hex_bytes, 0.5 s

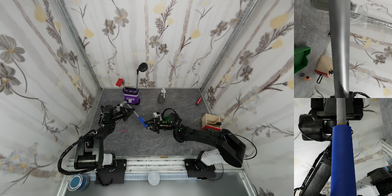R 3 661 314, -99 7 10, 4 96 -27, 24. L -100 702 446, 84 17 51, 3 -96 27, 11. Camera 897, 1 78 63, 100 -1 0

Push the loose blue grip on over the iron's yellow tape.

80E7E97D48148067E744083A81A7F27F7850820FFF
